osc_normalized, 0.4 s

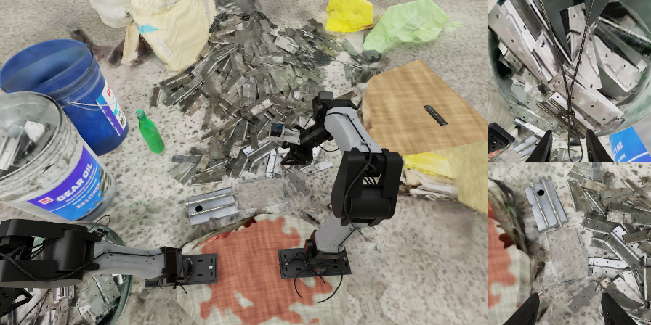R 308 -136 283, 8 53 -84, 98 -17 -1, 62. L -52 560 273, 2 -6 -100, 50 86 -4, 36. Camera -119 21 959, 51 -3 -86, -6 -100 0

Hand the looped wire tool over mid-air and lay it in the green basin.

[0.000, 0.000, 0.000, 0.000, 0.000, 0.000, -0.31, 0.000, 0.002, 0.000, -0.005, -0.001, -0.003, 0.23]
